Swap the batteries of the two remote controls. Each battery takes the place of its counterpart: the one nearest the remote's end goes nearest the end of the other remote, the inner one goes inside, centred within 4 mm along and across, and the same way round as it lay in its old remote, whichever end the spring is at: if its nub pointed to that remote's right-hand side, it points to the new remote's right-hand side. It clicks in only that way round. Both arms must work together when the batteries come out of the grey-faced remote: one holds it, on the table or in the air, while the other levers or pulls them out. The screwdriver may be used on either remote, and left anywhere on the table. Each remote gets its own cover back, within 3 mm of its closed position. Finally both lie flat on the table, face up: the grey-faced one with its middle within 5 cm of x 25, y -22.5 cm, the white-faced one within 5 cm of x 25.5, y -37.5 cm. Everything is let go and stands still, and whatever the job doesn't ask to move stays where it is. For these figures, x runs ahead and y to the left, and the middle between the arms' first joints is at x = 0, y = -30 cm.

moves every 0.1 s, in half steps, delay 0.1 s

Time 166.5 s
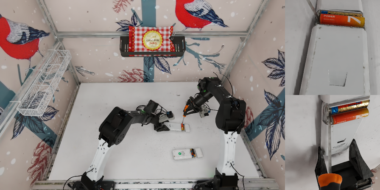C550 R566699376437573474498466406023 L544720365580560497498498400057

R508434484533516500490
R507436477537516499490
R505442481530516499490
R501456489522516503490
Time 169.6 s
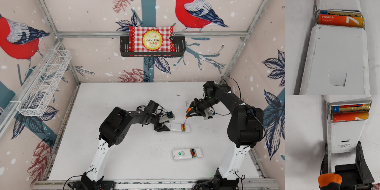C550 R568694371440580497489488401023 L544720365580560496497497400057

R493486495498502507490
R493486495499502506490
R493486495499502506490
R495492497
R497498500497504502490
R500504500496504501490
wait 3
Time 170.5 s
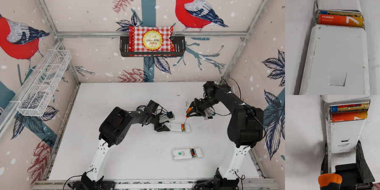C550 R568694371440580497488487402023 L544720365580560496497497400057

hold
R500506500
R500512500496500501490
R500516500
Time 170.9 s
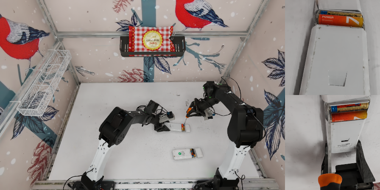C550 R568694371440580497487487402023 L544720365580560496497497400057

R500520500493500501490
R502524499493500501490
R502526499493500501490
R502520499493500501490
R502516499
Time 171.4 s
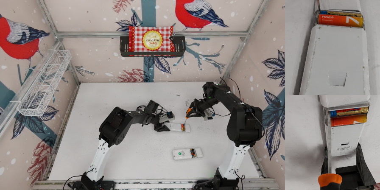C550 R569696371440580496487485402023 L544720365580560496497497400057

R500516500
R502512499
R502512499
R502510499
